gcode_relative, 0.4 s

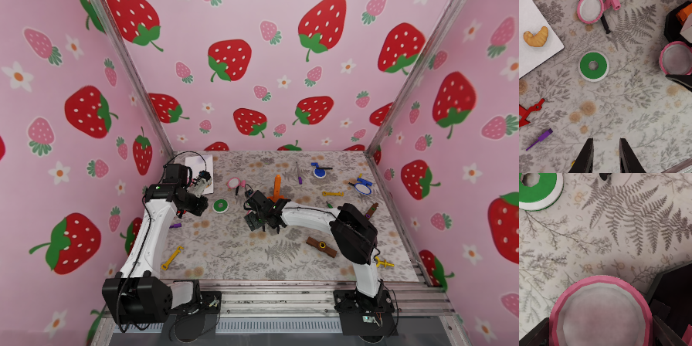R 315 78 56, 42 30 -86, 58 -81 0, 81. L 287 276 203, 39 -23 -89, -45 -89 3, 24. Camera -118 62 886, 63 0 -78, -1 -100 -1

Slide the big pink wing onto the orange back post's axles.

T1 G91 G1 X12.6 Y1.9 Z0.5 A0.0 B0.0 C0.0 S39.8
T2 G91 G1 X0.0 Y0.0 Z0.0 A0.0 B0.0 C0.0 S23.5
